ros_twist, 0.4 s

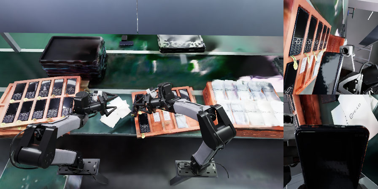R 300 0 141, 8 90 -43, -10 -43 -90, 55. L 314 134 160, 48 -84 -25, 25 -14 96, 88. Camera -149 -22 903, 57 1 -82, 2 -100 0

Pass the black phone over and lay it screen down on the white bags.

right_twist: {linear: {x: 0.029, y: 0.030, z: 0.019}, angular: {x: 0.37, y: -0.01, z: -0.09}}
right_gripper: {position: 0.038}
left_twist: {linear: {x: 0.001, y: -0.039, z: 0.018}, angular: {x: -0.21, y: -0.21, z: -0.18}}
left_gripper: {position: 0.088}
